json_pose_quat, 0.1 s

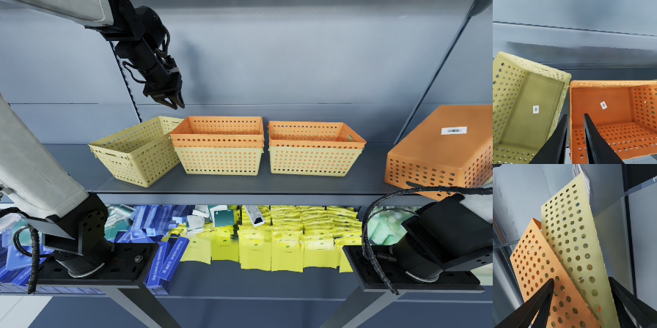R 167 -600 86, 97 -25 -5, 0 21 -98, 75. L 387 234 215, 53 -16 -84, -4 -99 16, 22. Camera -156 2 351, 83 2 -56, 1 -100 -1
{"right": {"position": [0.167, -0.600, 0.086], "rotation": [0.475, -0.383, 0.615, -0.500], "gripper": 0.075}, "left": {"position": [0.387, 0.234, 0.215], "rotation": [0.082, 0.958, 0.004, 0.275], "gripper": 0.022}}

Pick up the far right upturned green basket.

{"right": {"position": [0.174, -0.596, 0.102], "rotation": [0.431, -0.415, 0.594, -0.538], "gripper": 0.064}, "left": {"position": [0.376, 0.236, 0.206], "rotation": [0.083, 0.967, 0.002, 0.239], "gripper": 0.023}}
